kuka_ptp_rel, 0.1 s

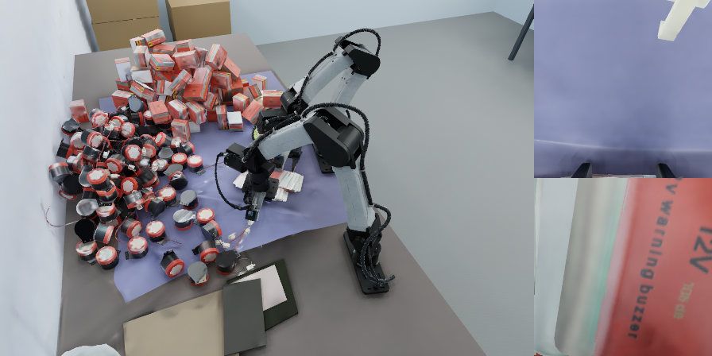R joints 11 67 27 -43 -11 -55, 164 -166 14, 9 21 -97, 92 -39 0, 61. L joints -39 112 71 -45 15 -107, 252 -30 14, -11 -23 -97, 92 -39 -1, 36. Camera 346 787 886, -9 -72 -69, -99 12 0

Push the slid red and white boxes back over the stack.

R: PTP_REL {A1 0.00, A2 -0.07, A3 -0.07, A4 0.06, A5 -0.07, A6 0.00}
R: GRIP(61.8)
L: PTP_REL {A1 0.03, A2 -0.07, A3 -0.09, A4 0.00, A5 0.00, A6 0.04}
L: GRIP(36.4)
